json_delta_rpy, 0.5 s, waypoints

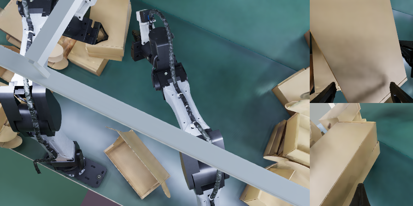R 434 226 146, 44 78 -45, 76 -59 -28, 0. L 369 328 174, 36 -36 -86, -1 -92 38, 83. Camera 60 -22 1063, 22 10 -97, 43 -90 0

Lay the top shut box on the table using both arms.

{"right": {"position": {"x": 1.0, "y": 0.1, "z": 2.4}, "rotation": {"roll": -0.3, "pitch": -0.1, "yaw": 0.3}}, "left": {"position": {"x": 0.0, "y": 0.0, "z": -4.0}, "rotation": {"roll": -0.3, "pitch": -0.5, "yaw": 0.1}}}
